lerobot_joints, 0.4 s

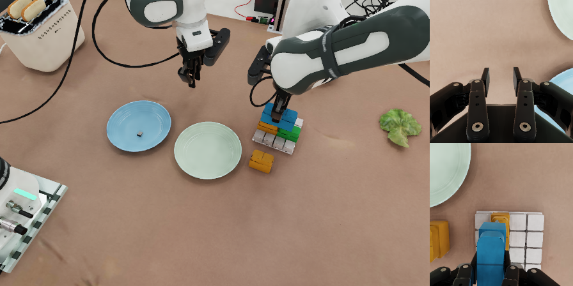R joints 41 24 4 -113 -2 137 -38, 430 -90 106, -2 1 -100, 99 -11 -2, 32. L joints -1 26 -35 -118 22 139 46, 483 184 109, 0 0 -100, -99 11 0, 34. Camera -98 -70 719, 52 17 -84, 31 -95 0
{"right_j1.pos": 41.3, "right_j2.pos": 24.5, "right_j3.pos": 3.8, "right_j4.pos": -112.8, "right_j5.pos": -2.1, "right_j6.pos": 137.1, "right_j7.pos": -37.5, "right_grip.pos": 36, "left_j1.pos": -0.5, "left_j2.pos": 26.1, "left_j3.pos": -35.0, "left_j4.pos": -118.2, "left_j5.pos": 21.6, "left_j6.pos": 138.6, "left_j7.pos": 46.3, "left_grip.pos": 39}

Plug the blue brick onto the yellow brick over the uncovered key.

{"right_j1.pos": 42.6, "right_j2.pos": 26.5, "right_j3.pos": 2.8, "right_j4.pos": -111.0, "right_j5.pos": -3.4, "right_j6.pos": 137.7, "right_j7.pos": -35.8, "right_grip.pos": 0, "left_j1.pos": -0.5, "left_j2.pos": 26.1, "left_j3.pos": -35.0, "left_j4.pos": -118.2, "left_j5.pos": 21.6, "left_j6.pos": 138.6, "left_j7.pos": 46.3, "left_grip.pos": 38}
